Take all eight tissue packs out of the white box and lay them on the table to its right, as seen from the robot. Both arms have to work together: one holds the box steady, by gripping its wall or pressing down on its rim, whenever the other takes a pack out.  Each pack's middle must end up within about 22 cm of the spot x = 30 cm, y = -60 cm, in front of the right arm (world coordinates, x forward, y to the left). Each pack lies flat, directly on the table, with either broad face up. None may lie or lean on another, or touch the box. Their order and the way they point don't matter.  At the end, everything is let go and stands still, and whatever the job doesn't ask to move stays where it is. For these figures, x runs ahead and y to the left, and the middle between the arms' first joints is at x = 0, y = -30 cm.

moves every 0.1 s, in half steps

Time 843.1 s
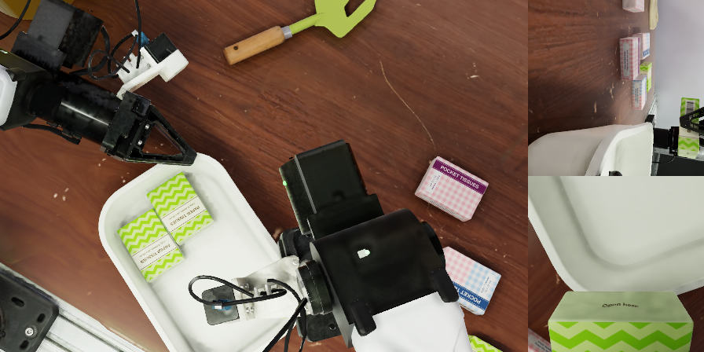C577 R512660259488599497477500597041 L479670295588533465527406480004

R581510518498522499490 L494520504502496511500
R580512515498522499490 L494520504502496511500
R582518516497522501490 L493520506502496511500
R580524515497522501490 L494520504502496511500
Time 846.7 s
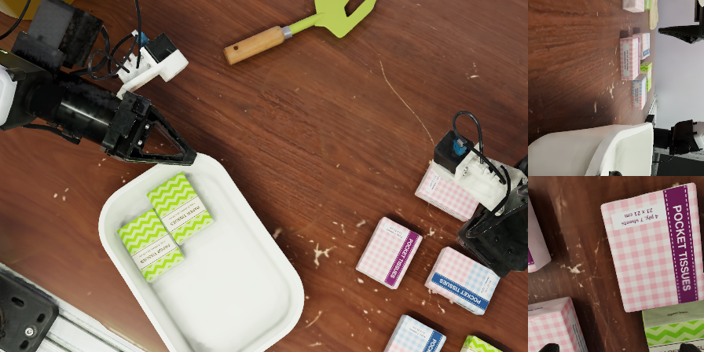C577 R562673276488599507569503573062 L479670295588533465527406480004

R417478492499560502500 L494520504502496511500
R418476497502562501500 L494520504502496511500
R420476498503562499500 L494520504502496511500
R423476499503562499500 L493520506502496511500
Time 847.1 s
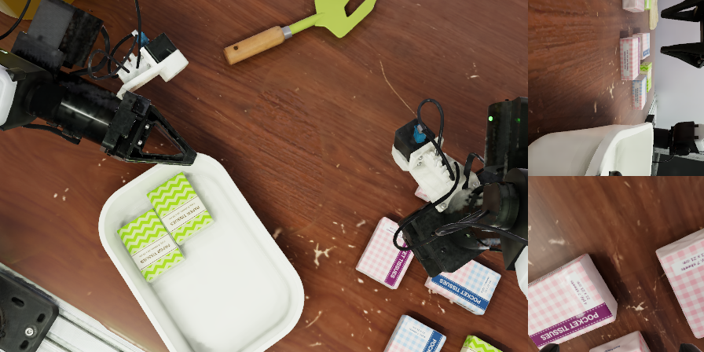C577 R546670274489599508585505552062 L479670295588533465527406480004

R426478498503564497500 L493520506502496511500
R428478498503564497500 L494520504502496511500
R428478498503564497500 L494520504502496511500
R428478498503564497500 L494520504502496511500
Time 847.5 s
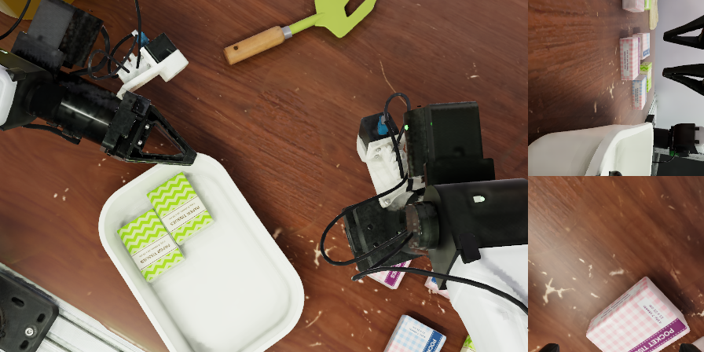C577 R531668273491599509596506528062 L479670295588533465527406480004

R429476501505564498500 L494520504502496511500
R428472503505564498500 L494520504502496511500
R427470507508564496500 L494520504502496511500
R426472509508566496500 L494520504502496511500
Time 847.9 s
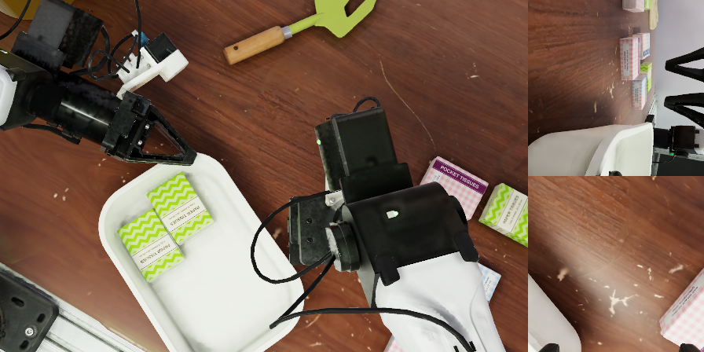C577 R519666272493599510600506505062 L479670295588533465527406480004

R427484507506566496515 L494520504502496511500
R428496503501566496515 L494520504502496511500
R430506504500566496508 L493520506502496511500
R431512502498566495500 L494520504502496511500
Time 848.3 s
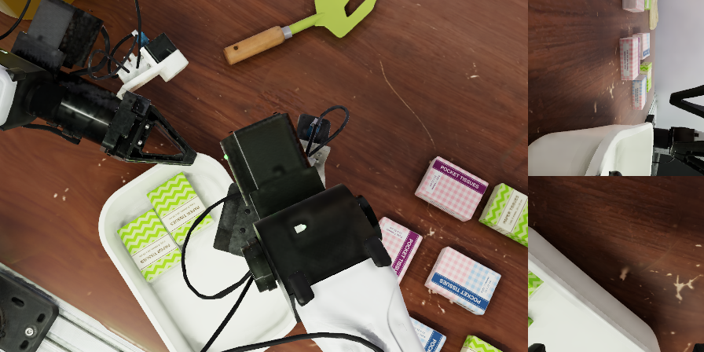C577 R502663271496599513596507474077 L479670295588533465527406480004

R431510502500566494500 L494520504502496511500
R430508504500566494500 L494520504502496511500
R458506503501550492500 L494520504502496511500
R466508504501546492500 L494520504502496511500
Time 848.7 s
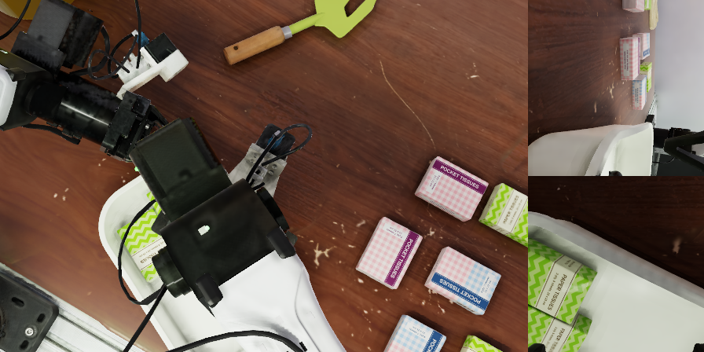C577 R488663271498599512587508451077 L479670295588533465527406480004

R474508501502542490500 L493520506502496511500
R469508503502540490500 L494520504502496511500
R476510502504528491500 L494520504502496511500
R484510503502526490500 L494520504502496511500
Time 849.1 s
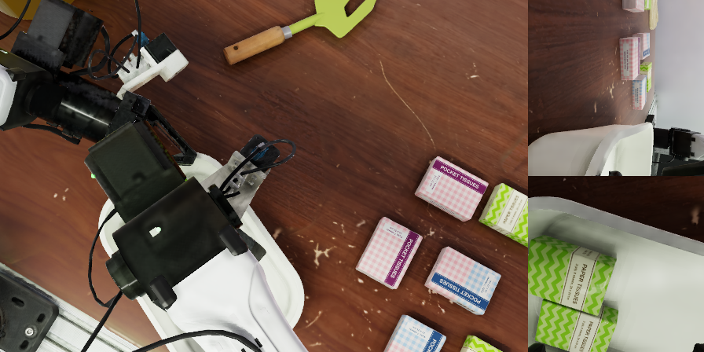C577 R481663270500599512577508437077 L479670295588533465527406480004

R492510505502524490500 L494520504502496511500
R488510508504522491500 L494520504502496511500
R488512504504518489500 L494520504502496511500
R490512503502514488500 L494520504502496511500
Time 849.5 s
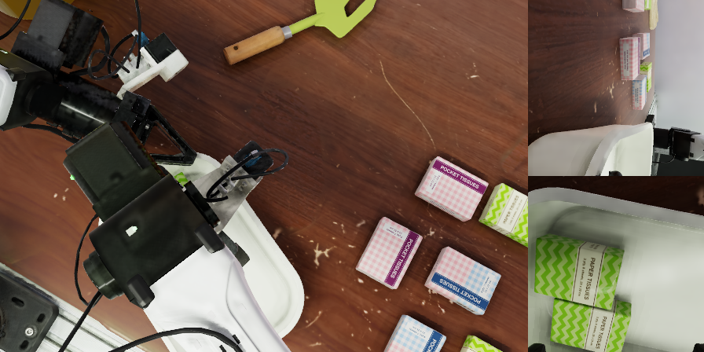C577 R478663270501599512571508430077 L479670295588533465527406480004

R492510505502514488500 L494520504502496511500
R493510506502514488500 L494520504502496511500
R496512505502514488500 L494520504502496511500
R501512503502510488500 L494520504502496511500
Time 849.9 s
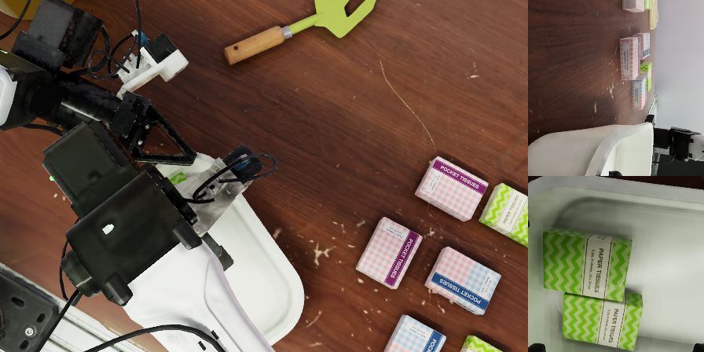C577 R474663271502599512566508426077 L479670295588533465527406480004

R505512504502506488500 L494520504502496511500
R509512505504502489500 L494520504502496511500
R510510508504502489500 L494520504502496511500
R511512506504500489500 L494520504502496511500
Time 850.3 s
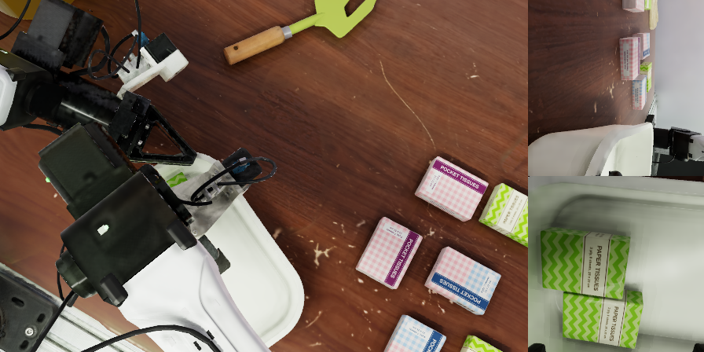C577 R474663270502599511565507424077 L479670295588533465527406480004

R511512506504500489500 L494520504502496511500
R509510505504500491500 L494520504502496511500
R505510504502500494500 L494522504502496511500
R504506501 L494520504502496511500
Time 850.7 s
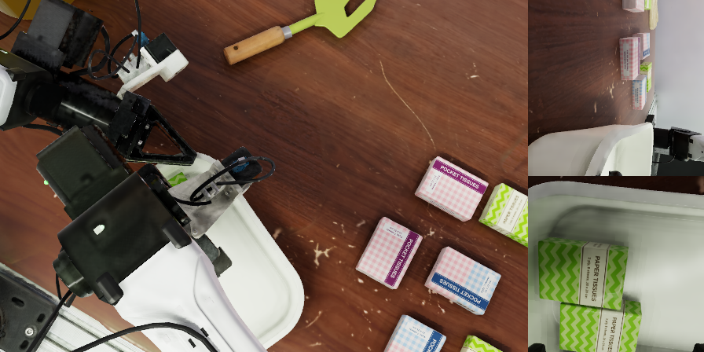C577 R475664271506599513565506424077 L479670295588533465527406480004

L494520504502496511500
L494520504502496511500
L494520504502496511500
L494520504502496511500
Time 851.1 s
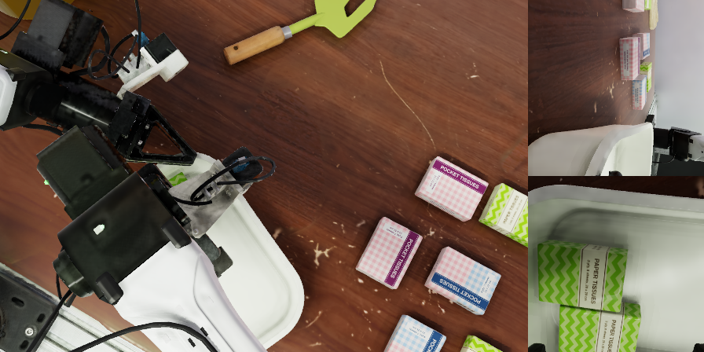C577 R476665271507599513565505424077 L479670295588533465527406480004

L494520504502496511500
L494520504502496511500
L494520504502496511500
L494520504502496511500
R497496501 L494520504502496511500
R497496501 L494520504502496511500
R487496501500506500500 L493520506502496511500
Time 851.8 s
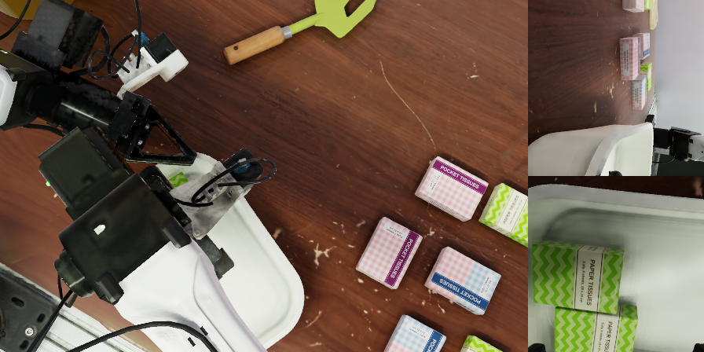C577 R476665271507599512565505424077 L479670295588533465527406480004

R477496500499510502500 L494520504502496511500
R470496499499514502500 L494520504502496511500
R474502496498514499500 L494520504502496511500
R482506496496514499500 L494520504502496511500
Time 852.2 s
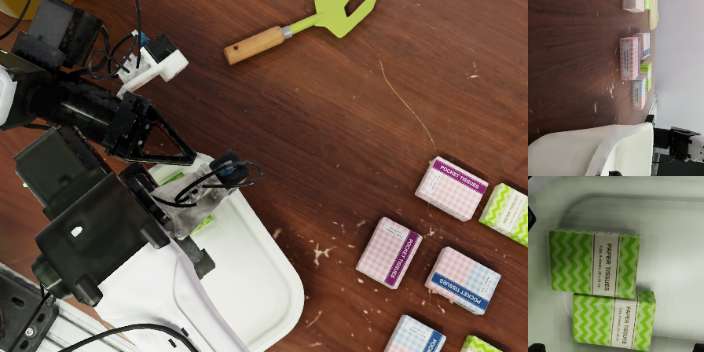C577 R471664271506599514561507421077 L479670295588533465527406480004

R486506497497514497500 L494520504502496511500
R486504497499514497500 L494520504502496511500
R484502496499514497500 L494520504502496511500
R491502496499510497500 L494520504502496511500
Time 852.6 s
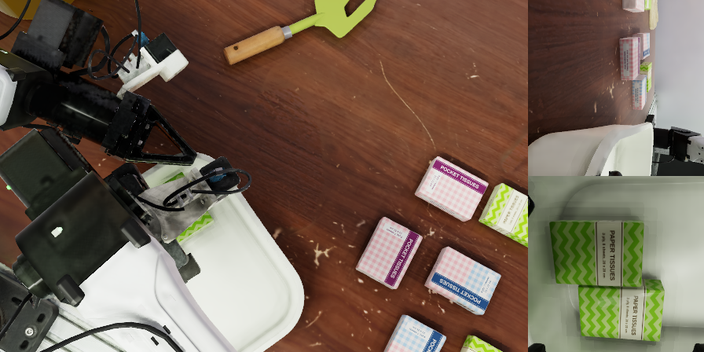C577 R468664271506599513556507417077 L479670295588533465527406480004

R498502499499506497500 L494520504502496511500
R504504500 L494520504502496511500
R504504501 L494520504502496511500
R504504501 L494520504502496511500
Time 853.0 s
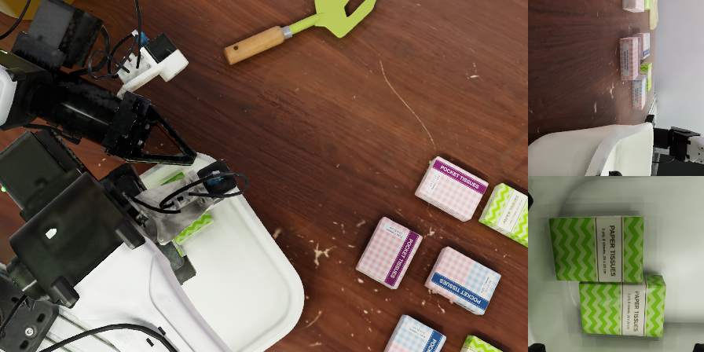C577 R467664271506599513555507417077 L479670295588533465527406480004

R504504501 L494520504502496511500
R504502501 L494520504502496511500
L494520504502496511500
L494520504502496511500
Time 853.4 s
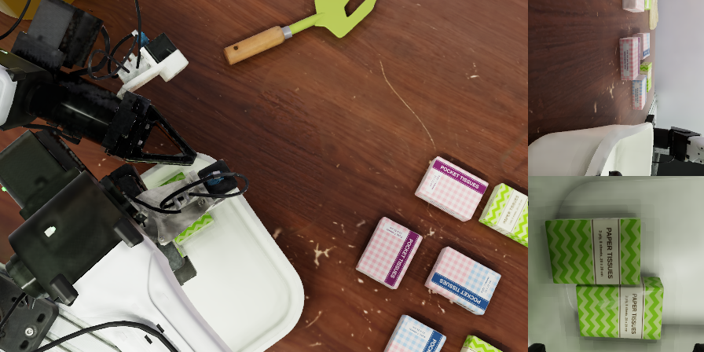C577 R468665271508599512554506416077 L479670295588533465527406480004

L493520506502496511500
L494520504502496511500
L494520504502496511500
L493520506502496511500
L494520504502496511500
R500526500502500501500 L494520504502496511500
R499552497505498504500 L494520504502496511500
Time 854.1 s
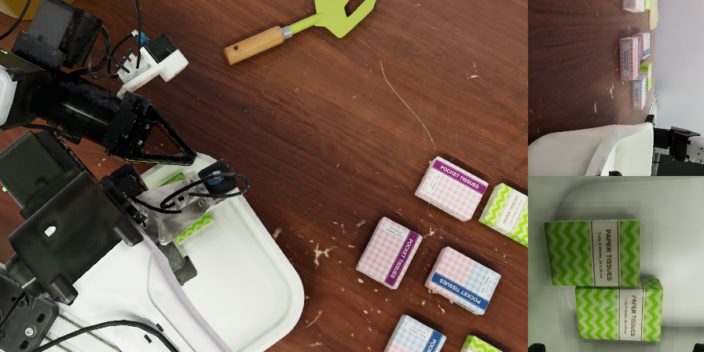C577 R468667270509599511554505416077 L479670295588533465527406480004

R499566497505498504500 L494520504502496511500
R490550505510498508500 L493520506502496511500
R475518521516498515500 L493520506502496511500
R473514522516498515500 L494520504502496511500
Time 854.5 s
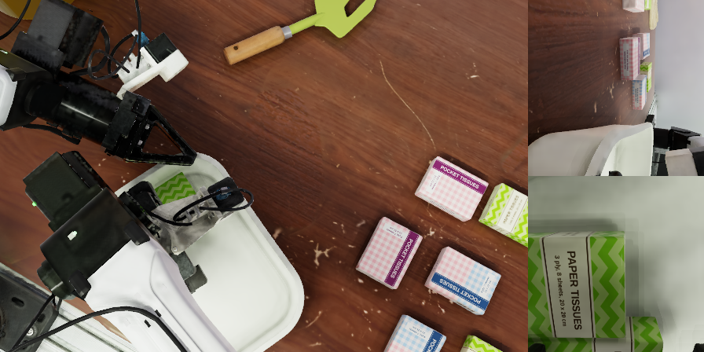C577 R469680269511599510554503416077 L479670295588533465527406480004

R477514515511498511500 L494520504502496511500
R481518510510498508500 L494520504502496511500
R485522505506498507500 L494520504502496511500
R487530501504498506500 L494520504502496511500
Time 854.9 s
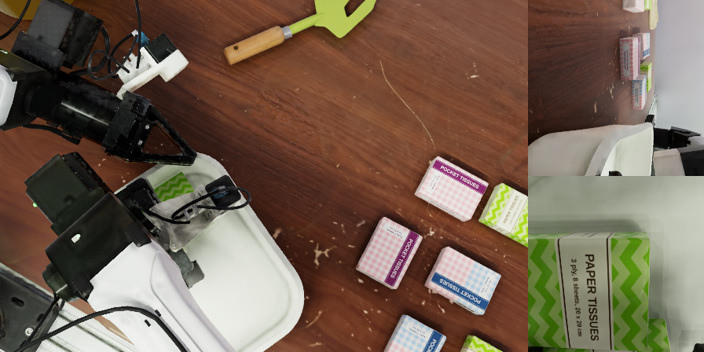C577 R468682271509599514554507416077 L479670295588533465527406480004

R488528498 L494520504502496511500
R491526495 L494520504502496511500
R493526491 L494520504502496511500
R493526489 L494520504502496511500
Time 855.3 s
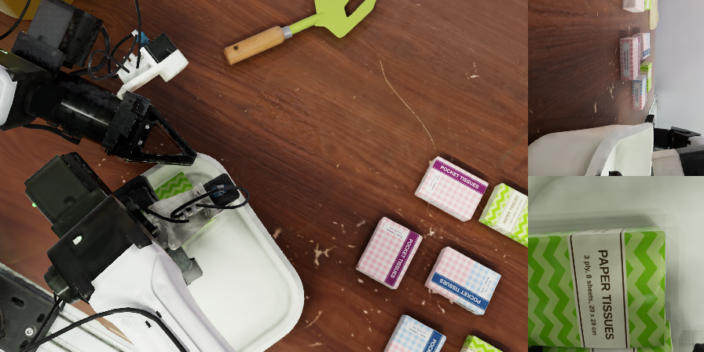C577 R468682272508598517554510416077 L479670295588533465527406480004

R496524488 L494520504502496511500
R497524486 L494520504502496511500
R497526484495498502500 L494520504502496511500
R498524482494498500500 L494520504502496511500
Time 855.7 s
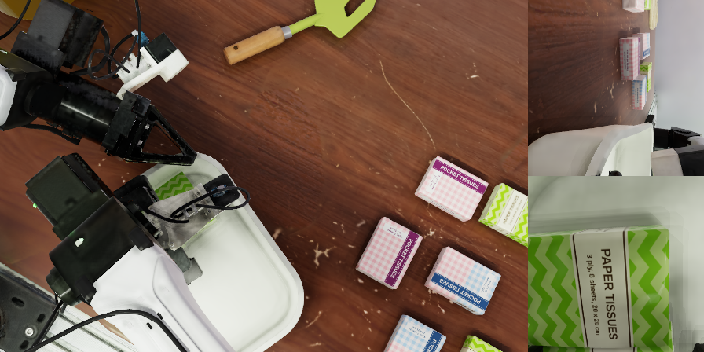C577 R467682273507598518554511417077 L479670295588533465527406480004

R500526483494498500473 L494520504502496511500
R501526481494498500473 L494520504502496511500
R502528477490496498486 L494520504502496511500
R505532474488496498500 L494520504502496511500
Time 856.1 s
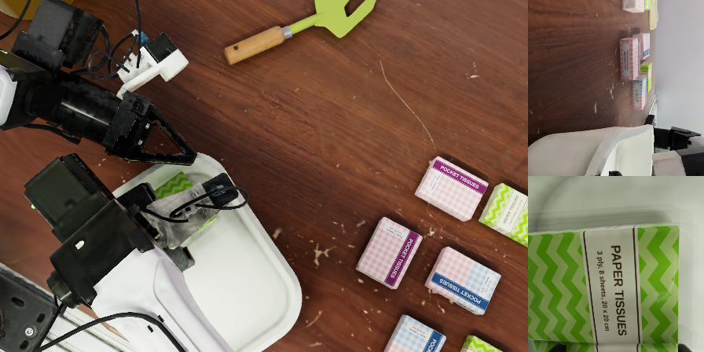C577 R467682273505598520553514417053 L479670295588533465527406479004

R505504476488496498500 L494520504502496511500
R505476476488496498500 L494520504502496511500
R511442470488496498500 L494520504502496511500
R518412464490496498500 L494520504502496511500
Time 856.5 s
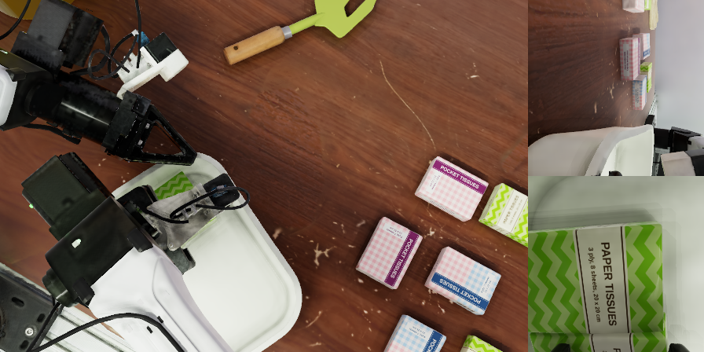C577 R468680272507598517554510416051 L479670295588533465527406479004

R527386457494498500500 L494520504502496511500
R535360451 L494520504502496511500
R525374462502498507500 L494520504502496511500
R511404476503498510500 L494520504502496511500
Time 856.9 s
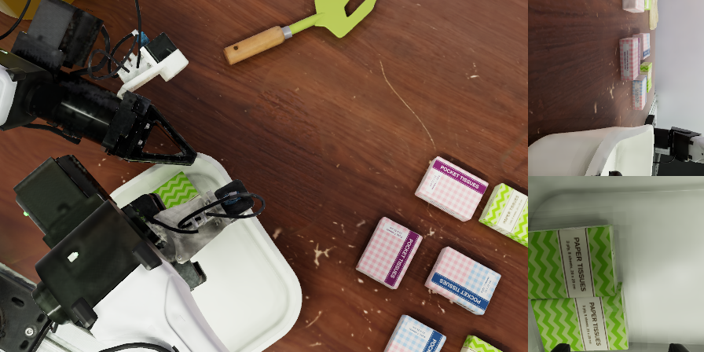C577 R472667267509599515554507416051 L479670295588533465527406479004

R501444485502498507500 L494520504502496511500
R500468489 L494520504502496511500
R497470490500498506500 L494520504502496511500
R496470494502498507500 L494520504502496511500
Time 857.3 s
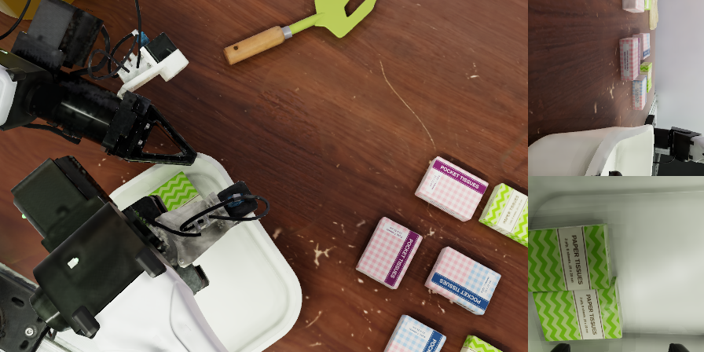C577 R473665266509599513554506416051 L479670295588533465527406479004

R495470496502498507500 L494520504502496511500
R494472498504498506500 L494520504502496511500
R496476500504498506500 L494520504502496511500
R498486499 L494520504502496511500
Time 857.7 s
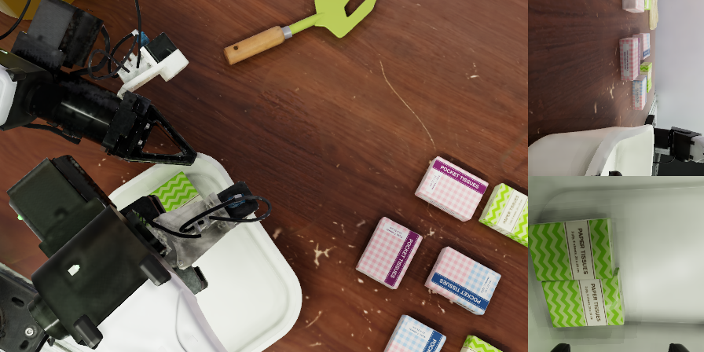C577 R472661266506599515554509416051 L479670295588533465527406479004

L494520504502496511500
R500506500 L494520504502496511500
R500508500 L494520504502496511500
R500506500 L494520504502496511500
R500506500 L494520504502496511500
R500506500 L494520504502496511500
R500506500 L494520504502496511500
R500506500 L494520504502496511500
R500506500 L494520504502496511500
R501506498 L494520504502496511500
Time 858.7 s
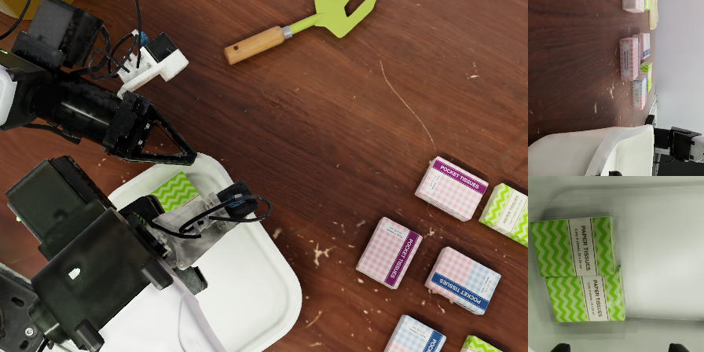C577 R472660265506599515555510417051 L479670295588533465527406479004

R490530509498496489471 L494520504502496511500
R480554518497490480471 L494520504502496511500
R470578529497486469485 L494520504502496511500
R475592531497484463500 L494520504502496511500
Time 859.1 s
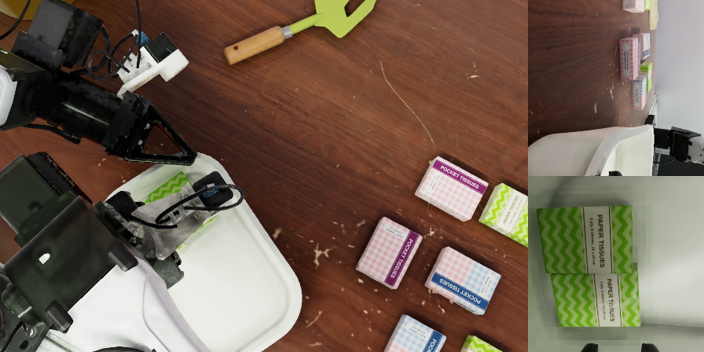C577 R467667268511598515559506420022 L479670295588533465527406479004

R493586525497488467500 L494520504502496511500
R509572516499494474500 L494520504502496511500
R519558511500498483500 L492520504502496511500
R518554513502500488500 L494520504502496511500
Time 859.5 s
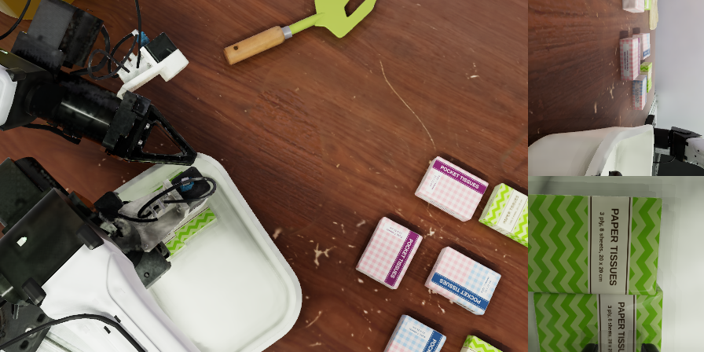C577 R465677269519597513563498422022 L479670295588533465527406479004

R515548512502500490500 L494520504502496511500
R513538511503500493500 L494520504502496511500
R512526513503500493500 L494520504502496511500
R513524511503502493500 L494520504502496511500
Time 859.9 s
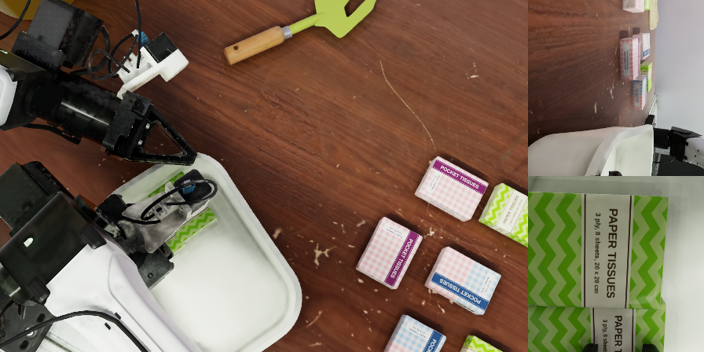C577 R465680269520597514563498423022 L479670295588533465527406479004

R513520511503502493500 L494520504502496511500
R513520511503502493500 L494520504502496511500
R520520497500502494500 L492522504502496511500
R528518483 L494520504502496511500
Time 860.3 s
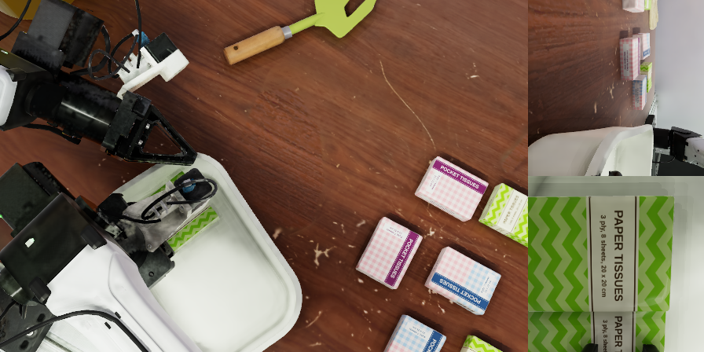C577 R466681270520597516564499423022 L479670295588533465527406479004

R534512468 L492520504502496511500
R538510457496500494500 L492520504502496511500
R541508449491502495500 L492520504502496511500
R539508446491502495500 L492520504502496511500
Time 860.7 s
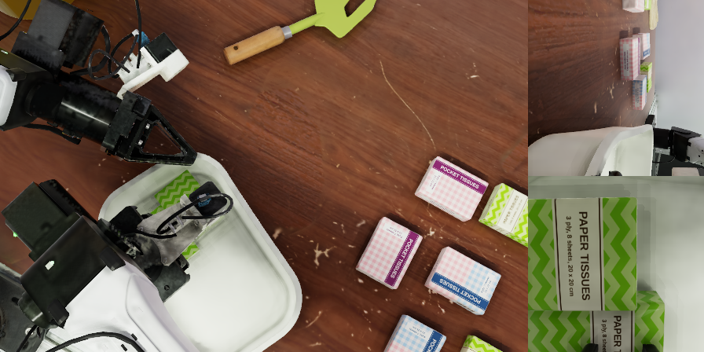C577 R470681268521596519564502423022 L479670295588533465527406479004

R536506443489502496500 L492520504502496511500
R535504441489502496500 L494520504502496511500
R527502450488502498500 L494520504502496511500
R517498460490502498500 L492520504502496511500
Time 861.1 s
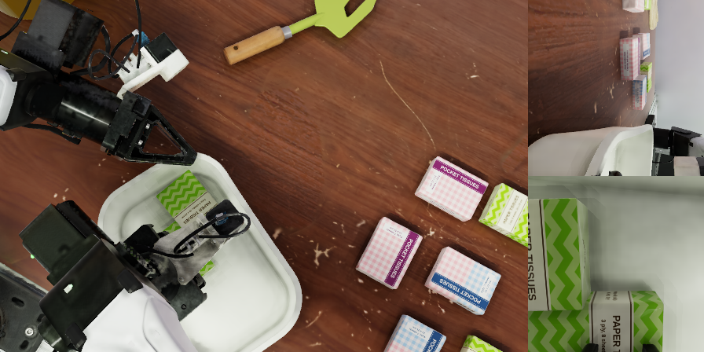C577 R475681263522596519564500423022 L479670295588533465527406479004

R509496469490502498500 L492520504502496511500
R506492472490502498500 L492520504502496511500
R505460474489502500500 L492520504502496511500
R505428474489502500500 L494520504502496511500
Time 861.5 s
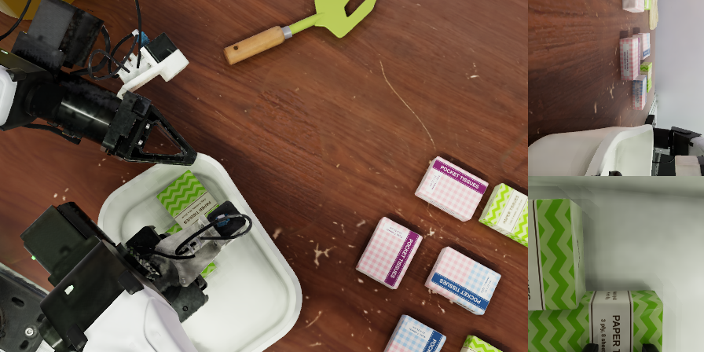C577 R475681262523596518564500423022 L479670295588533465527406479004

R502420484487502506540 L492520504502496511500
R493420497487502512540 L492522504502496511500
R492432504485502516540 L492520504502496511500
R495444507484500515524 L494520504502496511500
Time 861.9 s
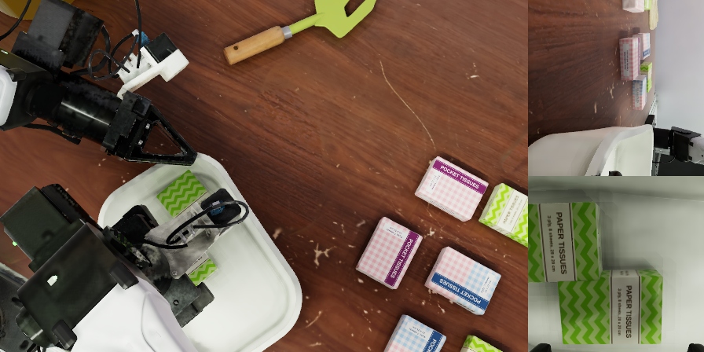C577 R473670264519597515563500423077 L479670295588533465527406479004

R498458506482500514514 L494520504502496511500
R497468503480498514500 L492520504502496511500
R496482494481498510500 L492520504502496511500
R496488488485498505500 L492520504502496511500
